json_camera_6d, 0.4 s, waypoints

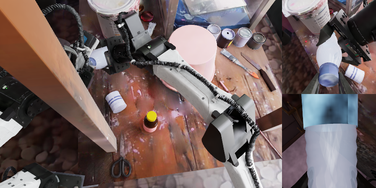R -133 -120 652, -77 0 64, 26 92 30, 59. L -153 -80 569, 24 -38 89, 85 52 -1, 31. Camera 718, 0 -39 -92
{"right": {"position": [-0.133, -0.120, 0.652], "rotation": [0.589, -0.394, 0.705, 0.255, 0.919, 0.300], "gripper": 0.059}, "left": {"position": [-0.153, -0.080, 0.569], "rotation": [0.466, -0.764, -0.447, 0.851, 0.525, -0.009], "gripper": 0.031}}

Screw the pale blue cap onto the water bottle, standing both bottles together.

{"right": {"position": [-0.135, -0.123, 0.650], "rotation": [0.588, -0.397, 0.705, 0.245, 0.918, 0.313], "gripper": 0.019}, "left": {"position": [-0.153, -0.083, 0.566], "rotation": [0.521, -0.720, -0.458, 0.817, 0.575, 0.025], "gripper": 0.000}}
